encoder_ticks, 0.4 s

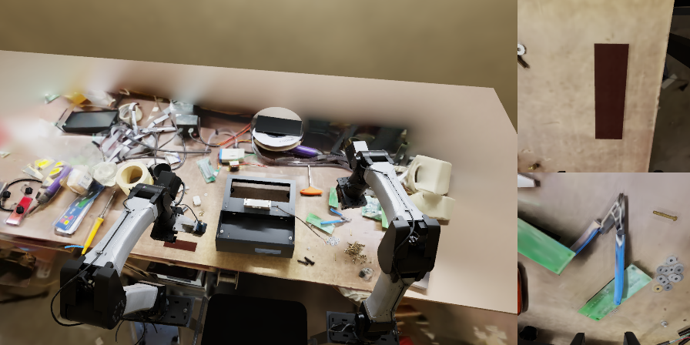R joints 9 110 95 -76 -4 83, 354 -243 121, -2 7 -100, -96 -27 0, 25. L joints -5 76 56 -70 0 87, 206 291 106, 0 1 -100, -100 5 0, 49. Camera -97 11 971, 54 3 -84, 9 -100 2
2146,3297,3132,1185,2003,2990,25,1986,2911,2688,1247,2044,3042,49

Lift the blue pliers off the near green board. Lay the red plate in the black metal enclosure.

2147,3298,3133,1176,2006,2992,24,1988,2910,2687,1241,2046,3043,48
